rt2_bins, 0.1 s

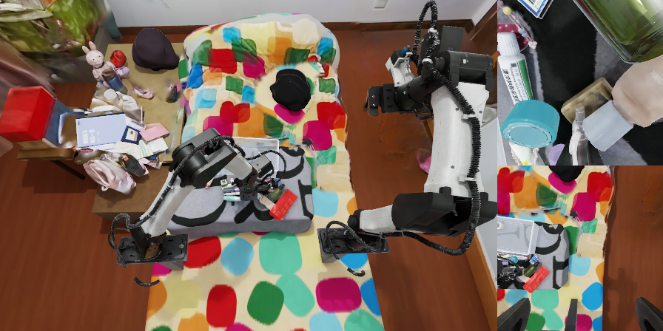R 273 -352 474, 47 1 -88, 1 -100 0, 94. L 238 6 19, 12 -5 -99, -99 -4 -11, 11. Camera -174 21 996, 48 -2 -88, -4 -100 0

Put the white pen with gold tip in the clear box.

0 128 128 128 128 128 128 0 129 127 132 128 128 128 255
